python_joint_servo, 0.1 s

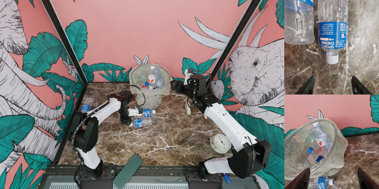R joints 19 80 75 -19 0 26, 427 -161 328, 86 29 -42, 11 -91 -40, 75. L joints -28 100 75 -58 8 53, 300 144 101, 3 -17 -99, -98 -21 0, 57. Camera -118 50 884, 64 0 -77, 1 -100 1
right.servo_j([0.339, 1.403, 1.312, -0.337, 0.001, 0.454])
right.gripper.move(0.075)
left.servo_j([-0.495, 1.747, 1.307, -1.020, 0.132, 0.929])
left.gripper.move(0.057)

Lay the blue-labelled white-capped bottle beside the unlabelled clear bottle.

right.servo_j([0.336, 1.377, 1.316, -0.369, -0.001, 0.442])
right.gripper.move(0.076)
